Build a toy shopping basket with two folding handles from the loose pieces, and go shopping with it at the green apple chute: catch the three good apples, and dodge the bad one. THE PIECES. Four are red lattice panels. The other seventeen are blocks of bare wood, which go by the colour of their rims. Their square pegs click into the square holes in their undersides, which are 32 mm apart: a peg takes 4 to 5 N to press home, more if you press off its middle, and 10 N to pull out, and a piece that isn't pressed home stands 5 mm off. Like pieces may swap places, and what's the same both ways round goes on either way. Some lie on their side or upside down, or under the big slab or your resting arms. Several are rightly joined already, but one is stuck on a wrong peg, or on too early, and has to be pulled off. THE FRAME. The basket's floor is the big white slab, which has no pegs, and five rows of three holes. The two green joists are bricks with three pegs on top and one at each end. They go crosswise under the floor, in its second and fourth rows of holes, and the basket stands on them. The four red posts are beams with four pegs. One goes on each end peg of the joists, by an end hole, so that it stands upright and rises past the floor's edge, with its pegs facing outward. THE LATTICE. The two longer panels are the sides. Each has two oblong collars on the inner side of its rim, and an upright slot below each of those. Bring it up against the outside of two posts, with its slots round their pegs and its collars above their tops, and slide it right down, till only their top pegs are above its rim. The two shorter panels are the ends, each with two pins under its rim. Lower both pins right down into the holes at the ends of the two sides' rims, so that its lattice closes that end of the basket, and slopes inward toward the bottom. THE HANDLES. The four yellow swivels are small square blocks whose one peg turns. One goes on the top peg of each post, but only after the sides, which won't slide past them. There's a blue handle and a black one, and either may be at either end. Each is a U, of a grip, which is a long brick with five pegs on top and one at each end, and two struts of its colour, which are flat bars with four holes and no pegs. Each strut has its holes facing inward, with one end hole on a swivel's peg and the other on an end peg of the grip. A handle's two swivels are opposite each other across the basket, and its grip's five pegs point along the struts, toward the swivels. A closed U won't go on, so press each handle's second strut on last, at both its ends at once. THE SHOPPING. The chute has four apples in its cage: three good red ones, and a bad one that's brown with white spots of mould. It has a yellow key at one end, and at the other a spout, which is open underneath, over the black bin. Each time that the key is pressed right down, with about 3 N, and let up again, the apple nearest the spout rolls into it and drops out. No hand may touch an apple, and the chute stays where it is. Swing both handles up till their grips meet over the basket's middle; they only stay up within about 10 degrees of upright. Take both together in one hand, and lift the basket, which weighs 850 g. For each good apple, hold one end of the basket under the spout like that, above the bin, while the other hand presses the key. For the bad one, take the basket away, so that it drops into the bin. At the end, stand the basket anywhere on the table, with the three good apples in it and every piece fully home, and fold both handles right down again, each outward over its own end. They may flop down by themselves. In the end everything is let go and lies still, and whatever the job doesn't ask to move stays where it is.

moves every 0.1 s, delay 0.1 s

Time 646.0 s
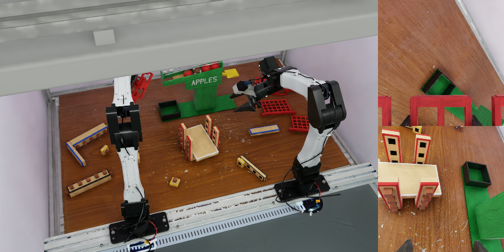C548 R548747506418557497479474594060 L449728517502584554537449577047

R509493510504515484500 L542499482492495488490
R510493508503513487500 L535502486493497490490
R510492509504515488500 L536502486493496490490
R508491512504517488500 L537503484492495490490
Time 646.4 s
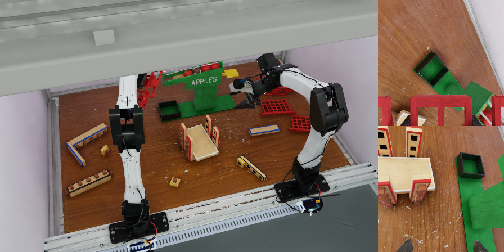C548 R548744507424564506483472594060 L459725514507585553529447580047

R506489513506519487500 L544503483492495489490
R507489513505516490500 L536504486493497492490
R507486515507518491500 L536506488493497492490
R506484518508520492500 L537509490492496491490
